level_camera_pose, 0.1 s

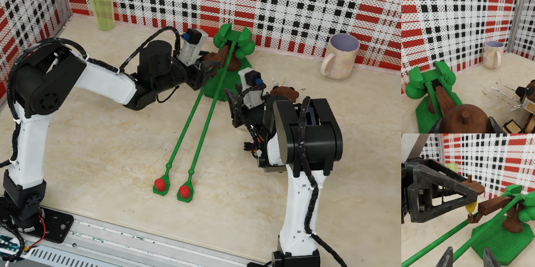R 85 807 814, -52 1 85, 85 0 52, 30. L 31 779 895, 78 14 62, 62 0 -78, 45. Camera 952, 0 77 64, 100 0 0
R521702453448501585585500552030 L508695474578514562562500422045

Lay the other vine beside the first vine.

L508695474577514562562500422000
